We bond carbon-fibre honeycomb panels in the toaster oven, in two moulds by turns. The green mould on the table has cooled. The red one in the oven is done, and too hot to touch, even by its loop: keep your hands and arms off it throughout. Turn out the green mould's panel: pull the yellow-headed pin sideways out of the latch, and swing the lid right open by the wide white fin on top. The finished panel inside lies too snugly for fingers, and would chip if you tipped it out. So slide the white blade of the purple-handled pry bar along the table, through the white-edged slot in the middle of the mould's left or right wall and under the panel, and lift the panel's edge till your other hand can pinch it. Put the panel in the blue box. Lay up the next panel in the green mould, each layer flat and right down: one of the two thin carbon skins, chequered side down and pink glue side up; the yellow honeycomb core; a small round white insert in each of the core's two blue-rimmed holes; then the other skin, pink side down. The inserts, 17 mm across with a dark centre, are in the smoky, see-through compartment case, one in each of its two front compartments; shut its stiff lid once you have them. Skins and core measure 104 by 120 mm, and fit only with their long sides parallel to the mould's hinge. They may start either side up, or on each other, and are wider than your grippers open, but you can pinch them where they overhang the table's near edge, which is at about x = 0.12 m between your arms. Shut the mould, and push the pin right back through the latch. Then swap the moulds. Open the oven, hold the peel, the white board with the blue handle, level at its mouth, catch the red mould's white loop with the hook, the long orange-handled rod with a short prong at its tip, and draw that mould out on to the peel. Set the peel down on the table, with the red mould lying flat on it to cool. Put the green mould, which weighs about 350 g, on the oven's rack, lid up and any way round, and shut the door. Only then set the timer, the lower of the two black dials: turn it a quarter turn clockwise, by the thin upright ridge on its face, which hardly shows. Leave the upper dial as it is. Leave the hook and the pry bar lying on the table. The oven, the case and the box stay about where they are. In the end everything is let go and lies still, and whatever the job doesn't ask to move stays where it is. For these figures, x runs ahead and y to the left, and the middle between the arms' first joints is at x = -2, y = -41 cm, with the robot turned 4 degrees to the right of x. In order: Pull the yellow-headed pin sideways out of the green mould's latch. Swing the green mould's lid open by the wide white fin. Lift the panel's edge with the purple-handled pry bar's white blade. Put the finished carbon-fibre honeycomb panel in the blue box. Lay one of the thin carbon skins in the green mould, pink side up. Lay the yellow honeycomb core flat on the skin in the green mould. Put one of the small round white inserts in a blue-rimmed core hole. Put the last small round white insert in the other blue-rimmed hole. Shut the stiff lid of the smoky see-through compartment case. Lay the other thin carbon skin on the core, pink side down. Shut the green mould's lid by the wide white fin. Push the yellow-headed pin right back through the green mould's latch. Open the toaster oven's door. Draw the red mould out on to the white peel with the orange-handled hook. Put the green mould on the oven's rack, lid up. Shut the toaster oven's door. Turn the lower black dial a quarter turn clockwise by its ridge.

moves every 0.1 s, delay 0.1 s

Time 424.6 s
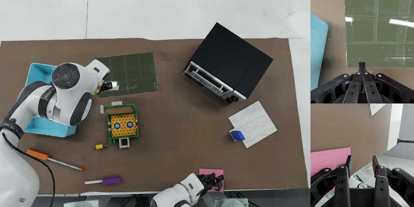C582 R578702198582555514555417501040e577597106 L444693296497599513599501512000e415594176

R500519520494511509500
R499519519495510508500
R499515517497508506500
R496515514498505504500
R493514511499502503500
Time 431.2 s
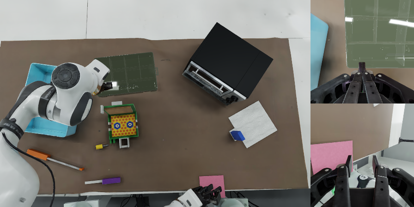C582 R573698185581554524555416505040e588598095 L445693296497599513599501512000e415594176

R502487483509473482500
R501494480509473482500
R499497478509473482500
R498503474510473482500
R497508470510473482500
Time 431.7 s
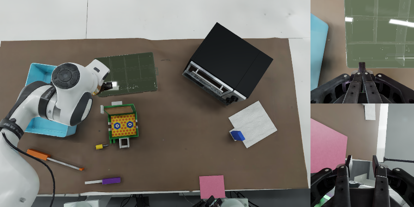C582 R573697174576537553537408510040e602604082 L445693296497599513599501512000e415594176

R496514468510474484500
R496518467510475485500
R497517473507481488500
R496522474506482489500
R493525475505483489500
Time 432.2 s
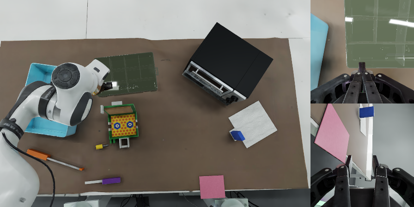C582 R573703161560515579517402507040e612610077 L445693296497599513599501512000e415594176

R491524477504485491500
R489527484504486492500
R487527491504488493500
R486527496503489494500
R486525498502491495500
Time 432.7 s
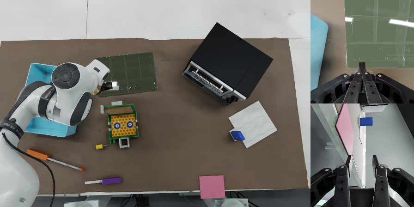C582 R573711157546505589506400502040e614615072 L445693296497599513599501512000e415594176

R487523497501492495500
R488520495500493496500
R489518494499494496500
R489517494499495496500
R489518494499495496500
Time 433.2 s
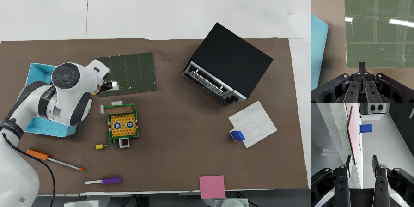C582 R572715158540500592503400498040e614621068 L445693296497599513599501512000e415594176

R489519495499495496500
R489519495498495497500
R489516494498496497500
R490514493498497498500
R491513492497498498500
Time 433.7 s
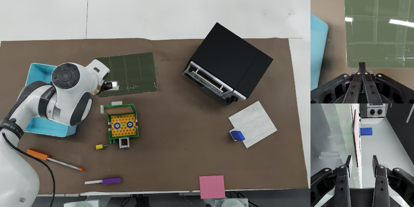C582 R571717159537497593502400497040e614624067 L445693296497599513599501512000e415594176

R491512492497498498500
R491512492497498498500
R491512492497498498500
R492510492497499498500
R494507495
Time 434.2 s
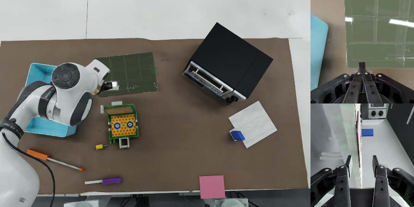C582 R570719157536499593501400498040e613625066 L445693296497599513599501512000e415594176

R497503498
hold
hold
R500498501
R500498501
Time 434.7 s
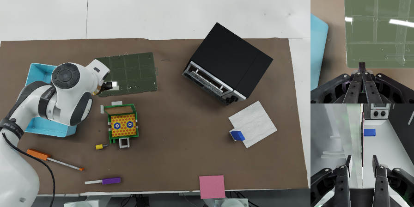C582 R569720156536500593500400500040e612625066 L445693296497599513599501512000e415594176

R500498501
R500498501
R500498501
R500498501
R500498501
R500498501
R506498500500494500500
R513498499501488500500
R513499499500489500500
R512499499500491500500
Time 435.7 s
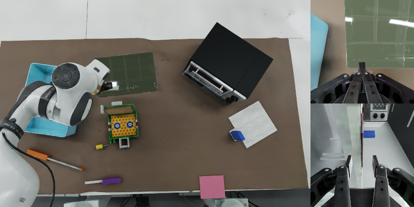C582 R570720156530498595499400498040e615625066 L445693296497599513599501512000e415594176

R510500503499496501500
R510502508
R511503516497502502500
R513503521497502502500
R513503524497502502500
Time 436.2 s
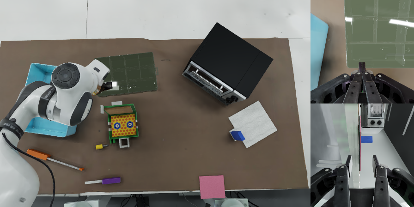C582 R572719159524497597498400497040e621625067 L445693296497599513599501512000e415594176

R513503523498503502500
R511503518498503502500
R510503514498503502500
R508504512498502502500
R507504511498502502500
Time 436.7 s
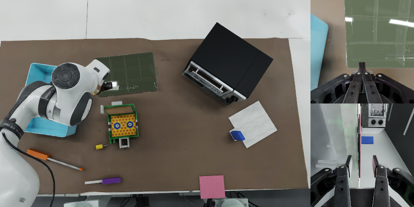C582 R574719166525497597498400498040e621625067 L445693296497599513599501512000e415594176

R507504510498502502500
R507504510498502502500
R507504509499502502500
R506504509499502502500
R505504506499502502500
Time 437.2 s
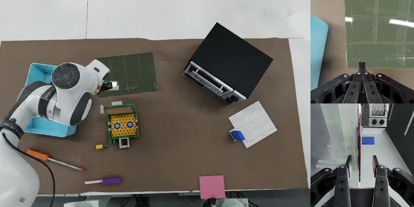C582 R575719170525498597498400498040e620625067 L445693296497599513599501512000e415594176

R504504504
R504504502
R503504502
R503504502
R503503502
R503502501
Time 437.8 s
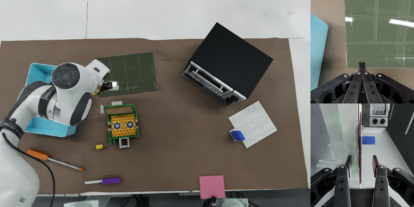C582 R576719171526498596499400498040e619625066 L445693296497599513599501512000e415594176

R503502499
R503501498
R502501497
R502501496
R502501497
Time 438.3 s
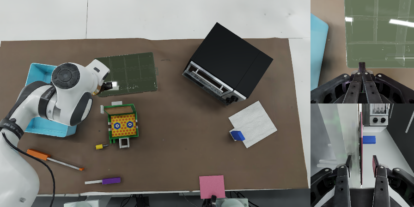C582 R576720172527498596499400498040e617625066 L445693296497599513599501512000e415594176

R502500497
R502499499
R501498500
R501498501
R500498501
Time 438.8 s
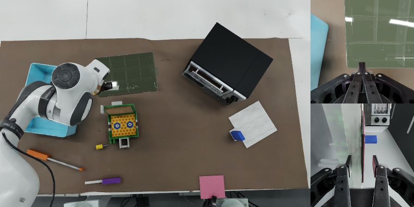C582 R576720171527500596499400500040e617623067 L445693296497599513599501512000e415594176

R500498500
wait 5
R499499500500499501460
R499499500500499501460
R499499500500499500461
R499499500500500500478
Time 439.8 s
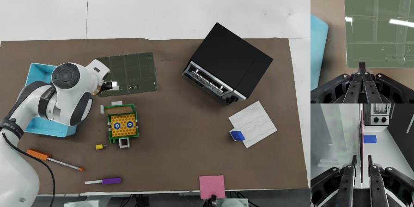C582 R577720171527499596500400499014e617623067 L445693296497599513599501512000e415594176

R500500501500500500494
R500500501500501500495
R500500501500501500495
R500500501500501500495
hold
hold
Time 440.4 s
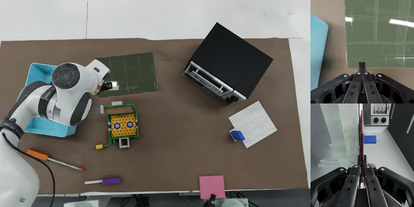C582 R576720171527499596500400499005e618623068 L444693296497599513599501512000e415594176

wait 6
R500496500
R500492499
R499482497
R497473495
R490468500498500505495
R486467506497501511495
R482470515496504517495
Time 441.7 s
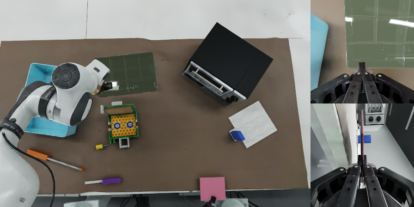C582 R573711171529499596506400497005e620620070 L444693296497599513599501512000e415594176

R479472522496506521495
R475475526497507524495
R470477528498507526495
R466476530500507528495
R463474532502507528495
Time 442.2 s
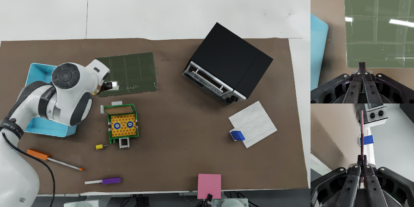C582 R565702179539516591533406502005e620616072 L444693296497599513599501512000e415594176

R461472533504507528495
R459472532504507528495
R459473532504508528495e468513490
R460475531503508528495e465509494
R461477530502509528495
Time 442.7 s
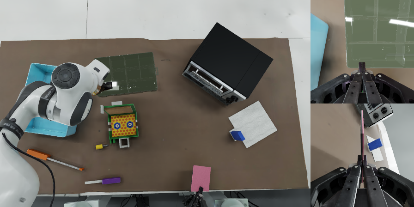C582 R552694189541530586563423497005e612619070 L444693296497599513599501512000e415594176

R462479529502509528495
R462481529502509528495
R462483528502510529495
R463485527501510529495
R463486527501510529495
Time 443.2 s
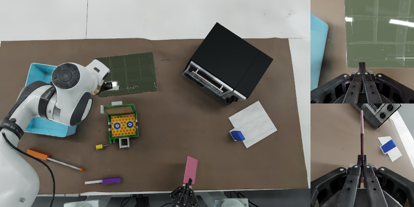C582 R539688199538545581585448489005e599618071 L444693296497599513599501512000e415594176

R463487527501510529495
R463489526500511529495
R463492526500511529495
R462494526499511529495
R461497525498511530495
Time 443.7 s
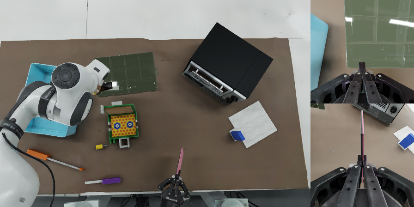C582 R528682208531555578595476480005e588617075 L444693296497599513599501512000e415594176

R461500525497510530495
R460502525496510530495
R460503525495510531495
R459505524495511531495
R458506524495511531495
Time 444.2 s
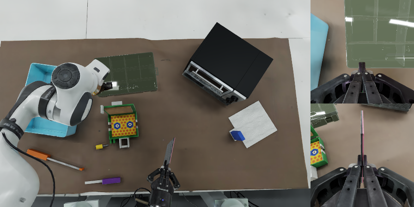C582 R514679219517565574594511468005e578614082 L444693296497599513599501512000e415594176

R457508524495511531495
R457509524495511531495
R457509524496511530495
R457509524496511530495
R457509524496511531495
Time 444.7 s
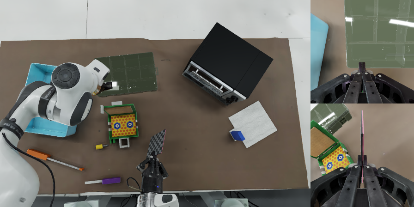C582 R501680228502570571581541457005e570609092 L444693296497599513599501512000e415594176

R457509524496510531495
R457510524496510531495
R457510524495510531495
R456510524495511532495
R456510525495511532495
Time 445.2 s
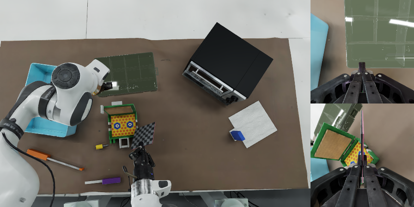C582 R489683236487570571561562450005e563608102 L444693296497599513599501512000e415594176

R455510525495511532495
R457509524496510531495
R466505518496508525495
R470502515497507522495
R473500512497507520495
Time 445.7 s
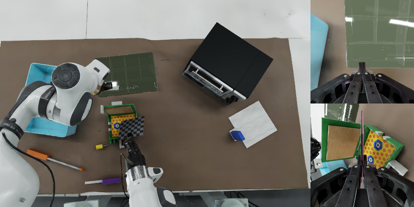C582 R477688245474566571534575443005e555608115 L444693296497599513599501512000e415594176

R473499510497506520495
R475499509497505518495
R480497508497505515495
R482495507497504514495
R483493506498504513495
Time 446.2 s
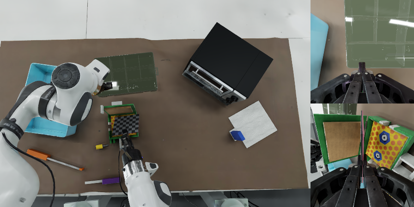C582 R471691248468563571520578440005e552609122 L444693296497599513599501512000e415594176

R483493505498504513495
R483494505498504513495
R483494506498504513495
R485493505498503511495
R488492504499502509495
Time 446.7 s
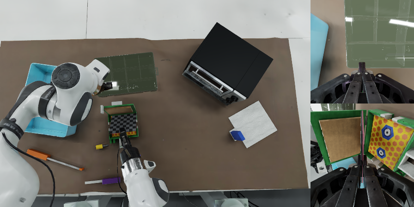C582 R468692250465561571512578439005e550610125 L444693296497599513599501512000e415594176

R490490503499502508495
R491489501499502508495
R491489500499502507495
R492489500499502507495
R493491500499501506495
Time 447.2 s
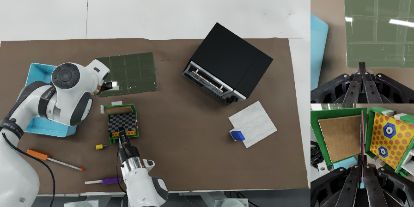C582 R466692250464559572508579439005e550610126 L444693296497599513599501512000e415594176

R496494500499501504495
R498497500
hold
hold
hold
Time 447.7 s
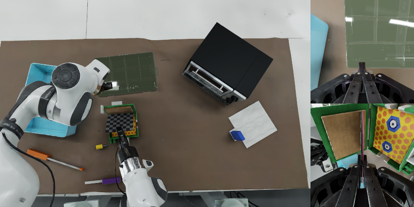C582 R465690251462559571505578438005e550610127 L444693296497599513599501512000e415594176

R501502500
R501502500
R501502500
R501502500
R501502500
R501502501
R501501501
R501505501
R501508501
R501512501
R501515502
R501516503
R500515504
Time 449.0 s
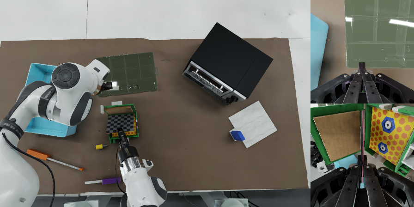C582 R465694250462561570505577436005e549610128 L444693296497599513599501512000e415594176

R500510504
R500509504
R499508504
R498508504
R498506504502499500495
